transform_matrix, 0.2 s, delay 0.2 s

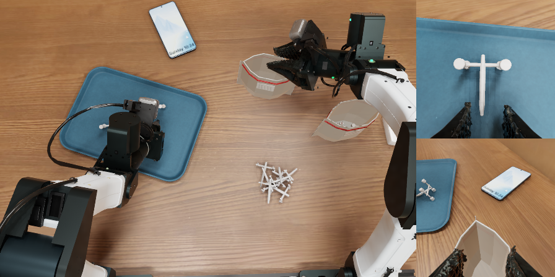R 461 -119 149, 38 82 -42, 90 -43 -2, 28. L 365 163 33, 72 -21 -66, -26 -96 1, 24. Camera 30 40 900, 32 -1 -95, -3 -100 0
right matrix: 0.195 0.903 0.383 0.461 0.369 -0.430 0.824 -0.119 0.909 -0.020 -0.417 0.149; gripper: 0.028
left matrix: 0.639 -0.265 0.722 0.365 -0.164 -0.964 -0.209 0.163 0.752 0.015 -0.659 0.033; gripper: 0.024

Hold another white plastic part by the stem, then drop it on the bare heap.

right matrix: 0.195 0.903 0.383 0.461 0.369 -0.430 0.824 -0.119 0.909 -0.019 -0.417 0.149
left matrix: 0.620 -0.252 0.743 0.378 -0.172 -0.968 -0.185 0.162 0.766 -0.013 -0.643 0.022
